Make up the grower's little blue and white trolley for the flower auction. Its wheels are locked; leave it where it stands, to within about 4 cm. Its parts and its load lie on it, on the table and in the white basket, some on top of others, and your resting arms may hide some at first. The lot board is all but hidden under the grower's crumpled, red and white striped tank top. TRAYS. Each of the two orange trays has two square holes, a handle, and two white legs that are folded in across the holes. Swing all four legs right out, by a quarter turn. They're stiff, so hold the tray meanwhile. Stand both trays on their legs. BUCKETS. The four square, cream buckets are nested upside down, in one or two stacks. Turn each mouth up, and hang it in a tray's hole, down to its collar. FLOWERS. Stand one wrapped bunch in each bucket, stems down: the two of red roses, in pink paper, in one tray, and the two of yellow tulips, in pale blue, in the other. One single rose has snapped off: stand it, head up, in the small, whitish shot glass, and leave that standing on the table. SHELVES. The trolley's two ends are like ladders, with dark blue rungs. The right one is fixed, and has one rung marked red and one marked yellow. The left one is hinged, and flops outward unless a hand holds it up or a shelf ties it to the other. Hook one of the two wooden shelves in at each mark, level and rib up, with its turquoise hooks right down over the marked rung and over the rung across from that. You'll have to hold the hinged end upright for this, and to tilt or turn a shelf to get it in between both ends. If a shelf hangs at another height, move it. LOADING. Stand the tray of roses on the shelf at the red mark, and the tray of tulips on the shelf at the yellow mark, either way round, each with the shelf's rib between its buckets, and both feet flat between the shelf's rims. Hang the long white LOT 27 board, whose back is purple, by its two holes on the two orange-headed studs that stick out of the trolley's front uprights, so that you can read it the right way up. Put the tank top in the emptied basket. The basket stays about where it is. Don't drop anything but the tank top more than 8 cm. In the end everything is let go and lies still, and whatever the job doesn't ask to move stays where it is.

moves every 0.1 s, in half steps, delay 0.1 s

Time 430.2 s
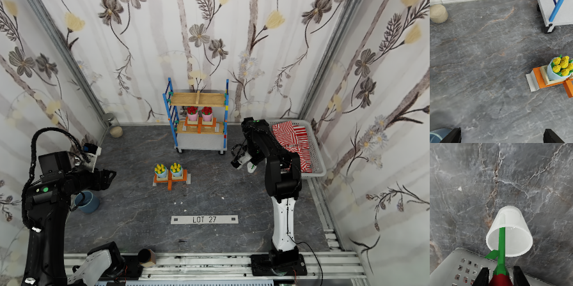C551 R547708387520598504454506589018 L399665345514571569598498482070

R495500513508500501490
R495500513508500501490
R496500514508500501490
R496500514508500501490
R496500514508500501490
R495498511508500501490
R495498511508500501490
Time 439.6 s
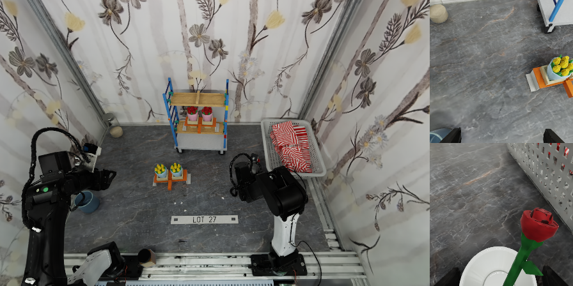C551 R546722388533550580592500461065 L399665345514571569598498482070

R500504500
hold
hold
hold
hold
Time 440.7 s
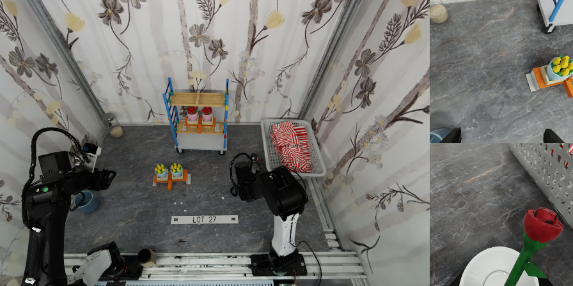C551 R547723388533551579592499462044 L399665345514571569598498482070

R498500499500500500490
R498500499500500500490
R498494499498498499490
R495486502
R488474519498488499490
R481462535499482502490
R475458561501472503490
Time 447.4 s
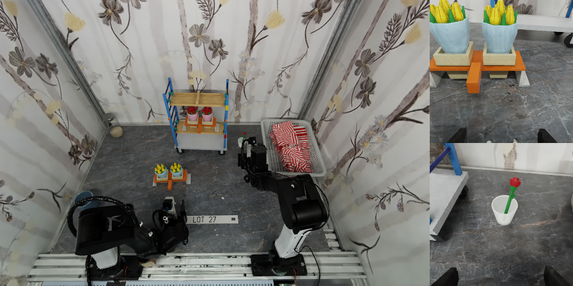C551 R539704398490549586599500512069 L457715338502523597600495499061

R498494499 L488498497502496505500
R498494499 L488498497502496505500
R498494499 L488498497502496505500
R499494497 L488498497502496505500
R499496497 L490498498502496505500
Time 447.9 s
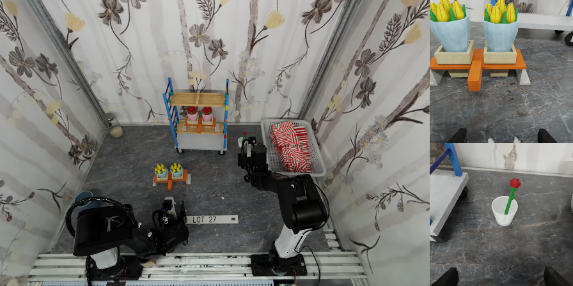C551 R539704399490549586599500512069 L457715338501524597600496500061

R501496498 L492498499
R501494498 L494498500
R501494498
R500494500
R500492500
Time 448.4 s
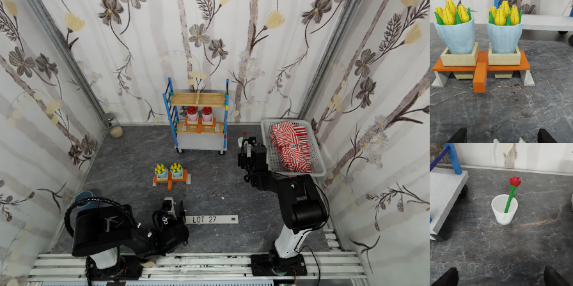C551 R539704398490550586599500512069 L456714338499523597600497501061

R500494500
hold
hold
hold
hold
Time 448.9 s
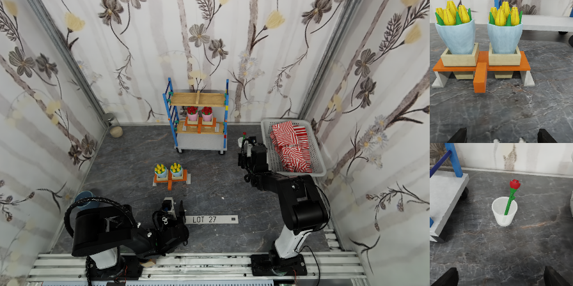C551 R539703398490549587599500512069 L456714338499523597600497501061

L497502503497500503500
L494504504494500508500
L493496512494496510500
L494492519491496511500
L501482529491494507500
L510476532490496502500
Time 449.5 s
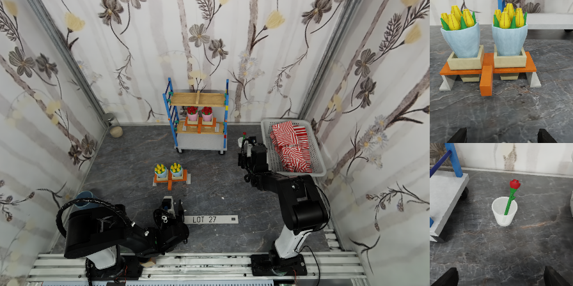C551 R539703398490549586599500512069 L454713339496524597600502504061

L511482537490500498500
L505490541492504494500
L491502548492506494500
L487506553493508495500
L488508545497508497500
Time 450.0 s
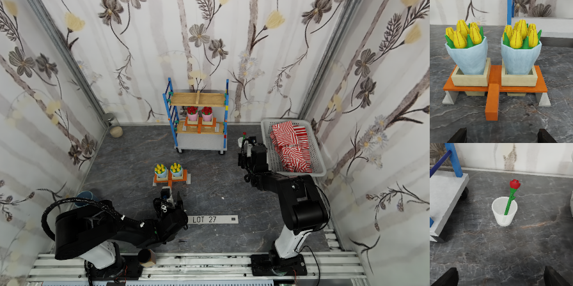C551 R539703398490549586599500512069 L451710346491527596600500509061

L495510537502510496500
L506512528503510497500
L506512526503510497500
L509506525506508496500
L509504525506508496500
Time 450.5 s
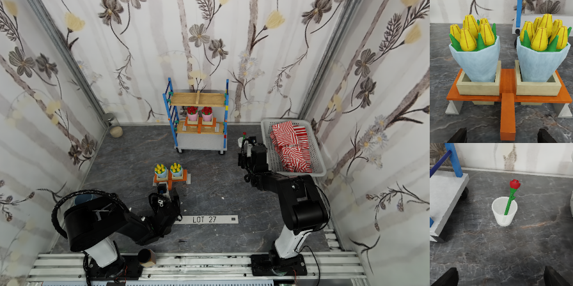C551 R539703398490549586599500512069 L447712352491527596600501509061

L508506523506508496500
L506506522506508496500
L507506520508508497500
L508506518507508499500
L509502519508508497500
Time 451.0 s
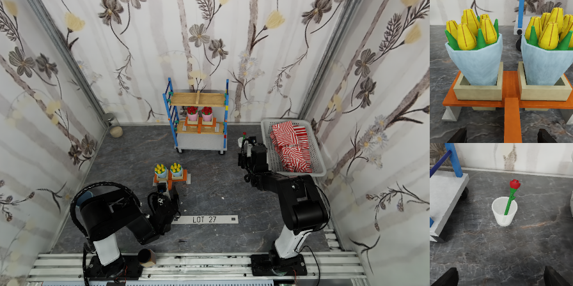C551 R539703398490549586599500512069 L446715355491525596600502509061

L511498520508506497500
L511498522509506495500
L511500520506506496500
L511500522506506496500
L512498522508508497500
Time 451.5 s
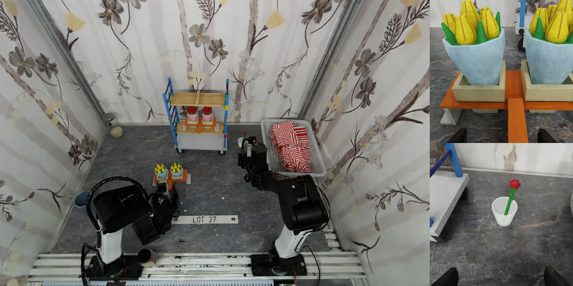C551 R539703398490549586599500512069 L445717357490523597600503509060

L515500521506508496500
L514500519505506498500
L517494516504506495500
L518494514504506495500
L514496512504506495500
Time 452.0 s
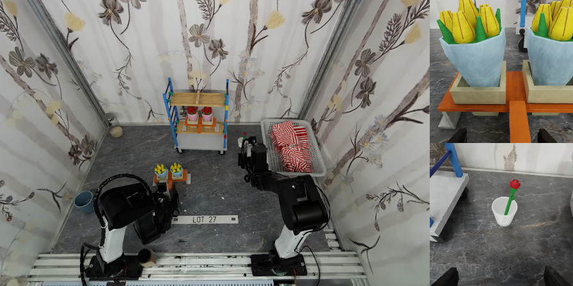C551 R539703398490549586599500512069 L445718358490522597600504509060

L514498512504506495500
L514498512503506497500
L513498510502506496500
L510494506
L506498502
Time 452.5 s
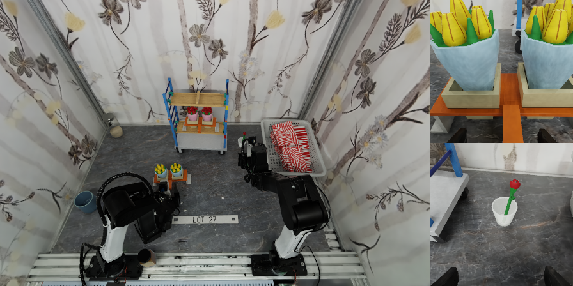C551 R539703398490549586599500512069 L446718359492521597600502507060

L502498501
hold
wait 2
L501498503
L502498505
L503496508499500497500
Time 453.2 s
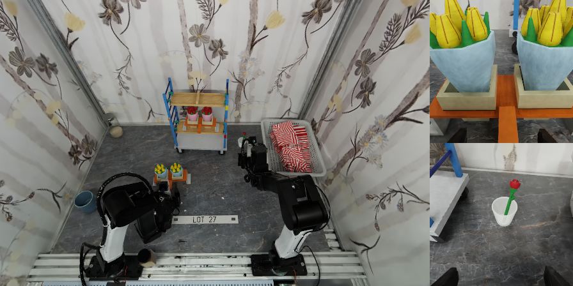C551 R539703398490549586599500512069 L447717360494521598600501506060

L504494510500500496500
L503496508
L503496503
L502496501
L502496501
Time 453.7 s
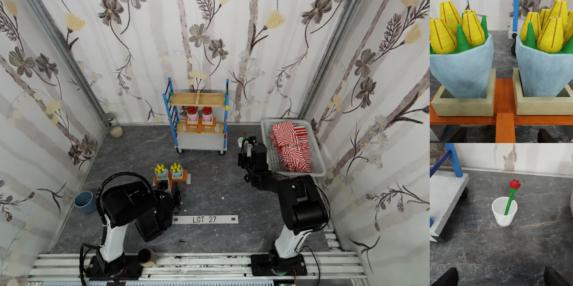C551 R539703398490549586599500512069 L447717361494521598600500506060

L502496501
L500496500
L500496500
hold
hold
hold
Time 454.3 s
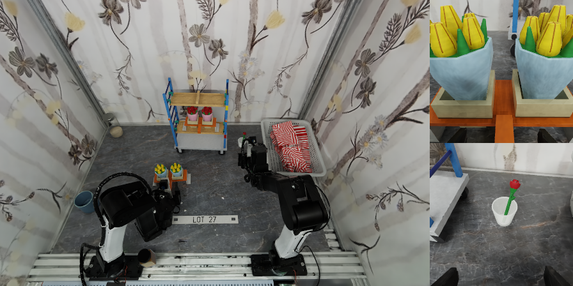C551 R539703398490549586599500512069 L447717361494521598600500506060

hold
hold
hold
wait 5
L500498500500500500460
L500498500500500500460
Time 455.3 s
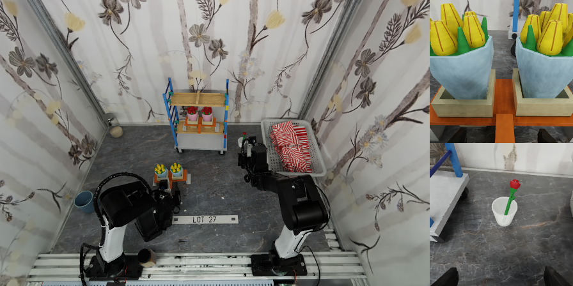C551 R539703398490549586599500512069 L447717361494521598600500506051

L500500500500500500465
L500502500499500502485
L498504499499500502493
L500504500499500502493
L500504500499500502493
hold
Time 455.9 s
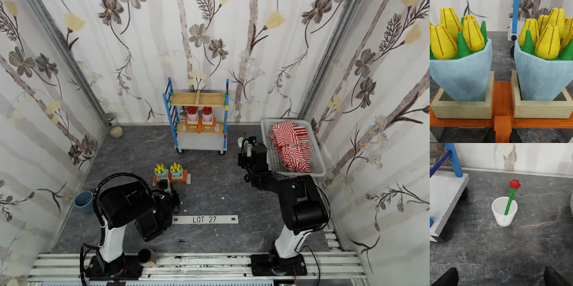C551 R539703398490549586599500512069 L447716361494521598600499506014

hold
L498506499
L499508497497500503490
L497504497495500507490
L493500495491500511490
L494476493488500512490
L494452493488500512490
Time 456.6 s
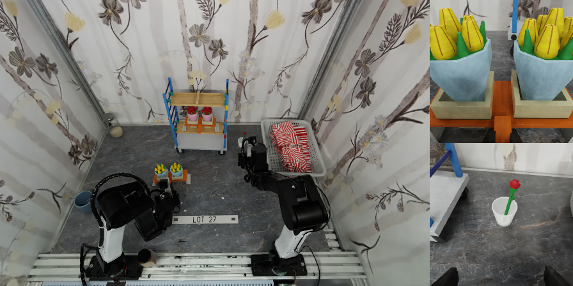C551 R539703398490549586599500512069 L447716361494522597600501506014

L514432508492500508490
L534422523
L559424542498502504490
L573422550499504502490
L576418547
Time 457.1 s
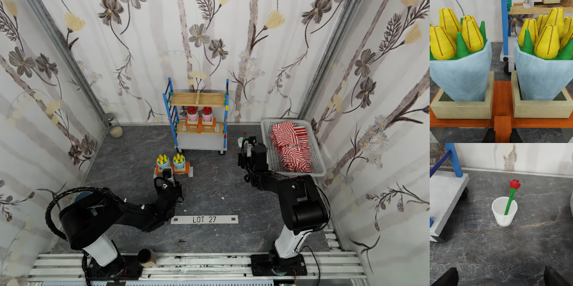C551 R539703398490549586599500512069 L453702366494524597600504505014

L577408543499506502490
L577394534500506500490
L570386529500506500490
L563376522501506498490
L555368514501506498490
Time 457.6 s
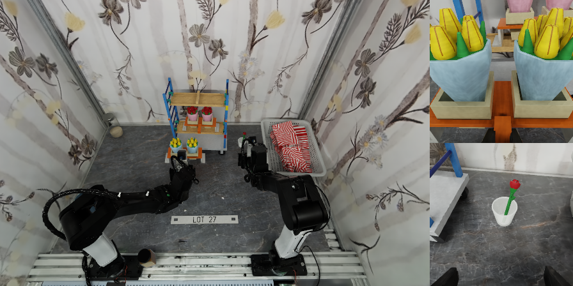C551 R539703398490549586599500512069 L468686376496525597600506502014

L547360507503506497490
L541354500503506497490
L532348491504506495490
L523346486504506495490
L514340478504506495490
